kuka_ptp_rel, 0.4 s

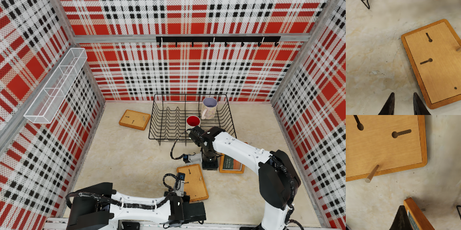R joints 40 109 85 -70 3 -49, 265 -91 89, -1 -9 -100, 100 -1 -1, 0. L joints -82 90 50 -45 -41 -70, 147 58 79, 66 3 -75, -12 -98 -14, 27. Camera -91 42 887, 64 4 -77, 4 -100 -2

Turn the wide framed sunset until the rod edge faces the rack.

R: PTP_REL {A1 0.41, A2 2.68, A3 -4.13, A4 6.56, A5 -0.13, A6 0.05}
L: PTP_REL {A1 0.48, A2 3.91, A3 -5.03, A4 9.12, A5 0.10, A6 0.46}
L: GRIP(27.7)
